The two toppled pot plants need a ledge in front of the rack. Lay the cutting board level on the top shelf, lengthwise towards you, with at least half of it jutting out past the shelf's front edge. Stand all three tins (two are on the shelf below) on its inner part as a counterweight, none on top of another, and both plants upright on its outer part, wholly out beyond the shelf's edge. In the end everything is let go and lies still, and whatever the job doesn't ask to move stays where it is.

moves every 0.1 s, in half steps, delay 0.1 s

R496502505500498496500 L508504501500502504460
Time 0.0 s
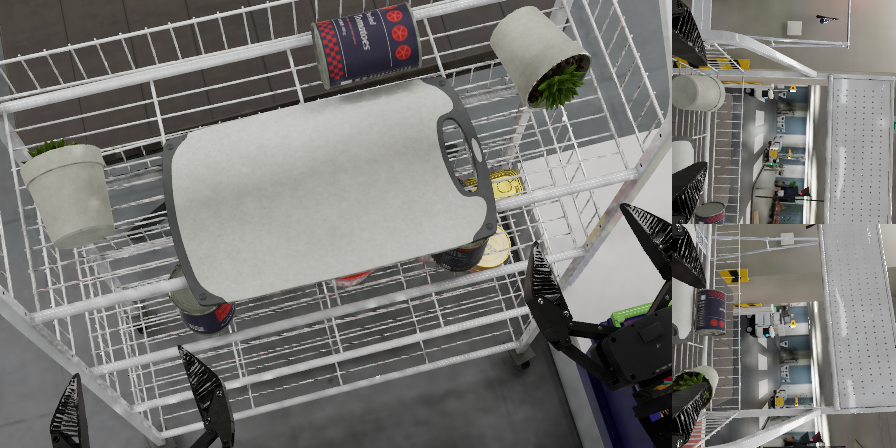C571 R556721333458495591591504542092e618694204 L456723303473493596596496526091e487697163

R493504510501496492500 L516510503500502509460
R486506522502492486500 L535520509500506520460e457512509
R480512531502490479500e528504545 L551528513500508526466e443516516
R478512536504488476500e530504552 L565534517499514532483
R473514536505486474500 L569536517501514533494
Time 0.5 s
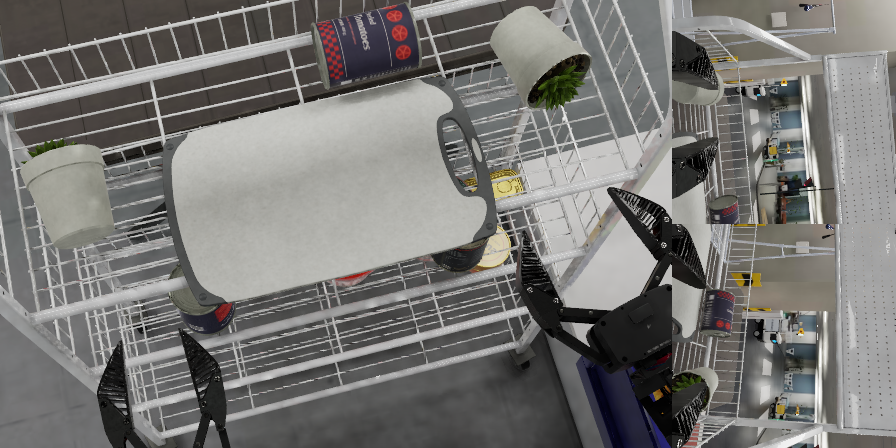C571 R553723338452499588588493547092e621695210 L464727304479489597597512522049e481699165

R483508525504490482500 L543524512501508522500
R482508527502490479500 L543524512499506522500e451510522
R475516533503488473500 L555528513500508530500e442512529
R479504528504490482500 L552526512499512523500
R479506528504490482500 L549524513499510522500
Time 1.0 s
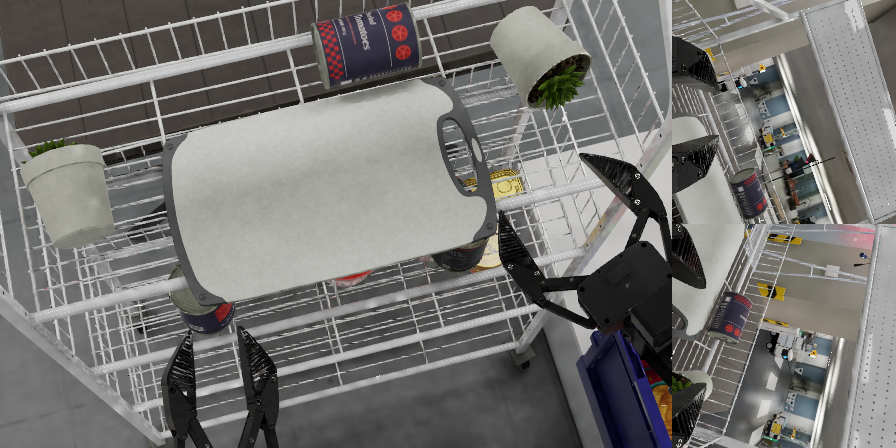C571 R548727345445508583579474555092e625696220 L476734307489485598592535515046e473702172

R475518533502488475500 L555530513502510531500
R481508529502490481500 L541524511501506522500e470508528
R481508529504490482500 L540524513499506522500e466508529
R475516533502488475500 L562530514500512530500
R481508529502490479500 L550522511499510522500
